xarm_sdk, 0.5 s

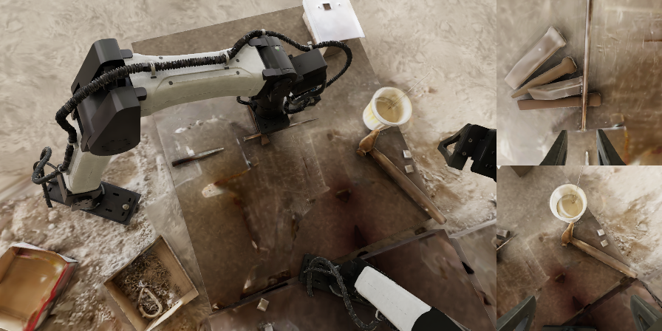R 268 -363 295, 42 1 -91, 2 -100 0, 93. L 295 -22 91, 9 -13 -99, -81 -58 0, 28. Camera 7 3 701, 27 -3 -96, 31 -94 11
right.set_servo_cartesian([267.6, -363.4, 295.1, -179.9, -24.6, 0.9])
right.set_gripper_position(841)
left.set_servo_cartesian([295.1, -22.4, 91.4, 179.8, -9.0, -54.5])
left.set_gripper_position(252)

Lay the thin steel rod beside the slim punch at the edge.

right.set_servo_cartesian([270.9, -364.2, 304.3, -180.1, -27.6, -0.3])
right.set_gripper_position(850)
left.set_servo_cartesian([295.9, -25.2, 89.6, 180.3, -9.0, -54.2])
left.set_gripper_position(254)
